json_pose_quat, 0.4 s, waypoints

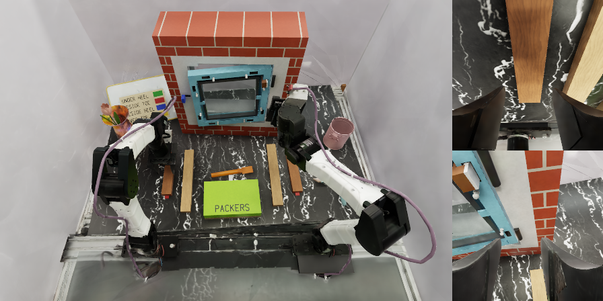R 399 -168 293, 99 -8 -15, -10 -99 -13, 49. L 289 273 58, 1 -1 -100, 1 -100 1, 56. Camera -179 -1 964, 52 3 -85, -1 -100 -4
{"right": {"position": [0.399, -0.168, 0.293], "rotation": [0.016, -0.755, 0.079, -0.651], "gripper": 0.049}, "left": {"position": [0.289, 0.273, 0.058], "rotation": [0.007, 1.000, 0.006, 0.007], "gripper": 0.056}}

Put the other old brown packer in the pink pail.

{"right": {"position": [0.406, -0.121, 0.338], "rotation": [0.011, -0.708, -0.010, -0.706], "gripper": 0.050}}
